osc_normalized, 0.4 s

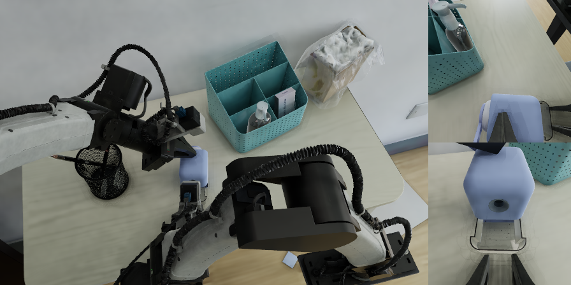R 174 -32 16, 83 -23 -50, -25 -97 3, 24. L 265 -45 92, -12 -76 -64, -98 17 -2, 0. Camera -119 1 739, 52 -13 -85, -23 -97 1

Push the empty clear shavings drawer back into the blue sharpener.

[0.098, -0.028, -0.004, 0.000, -0.006, 0.005, 0.49, 0.000, 0.000, 0.000, 0.000, 0.000, 0.000, 1.00]
